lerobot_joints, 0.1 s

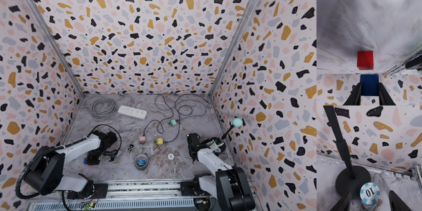R joints 8 65 20 -27 67 73, 190 -435 106, 25 -91 -34, -96 -27 1, 60. L joints -27 82 42 -72 -29 54, 148 321 68, -7 58 -81, -100 -6 3, 28. Camera -135 -52 887, 65 -4 -76, -3 -100 3
{"right_j1.pos": 8.3, "right_j2.pos": 64.7, "right_j3.pos": 20.1, "right_j4.pos": -26.6, "right_j5.pos": 66.7, "right_j6.pos": 72.8, "right_grip.pos": 62, "left_j1.pos": -27.1, "left_j2.pos": 81.8, "left_j3.pos": 41.9, "left_j4.pos": -72.5, "left_j5.pos": -28.7, "left_j6.pos": 53.9, "left_grip.pos": 29}

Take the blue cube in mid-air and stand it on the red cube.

{"right_j1.pos": 8.3, "right_j2.pos": 64.7, "right_j3.pos": 20.1, "right_j4.pos": -26.6, "right_j5.pos": 66.7, "right_j6.pos": 72.8, "right_grip.pos": 63, "left_j1.pos": -26.8, "left_j2.pos": 82.6, "left_j3.pos": 41.1, "left_j4.pos": -69.1, "left_j5.pos": -28.9, "left_j6.pos": 54.0, "left_grip.pos": 25}
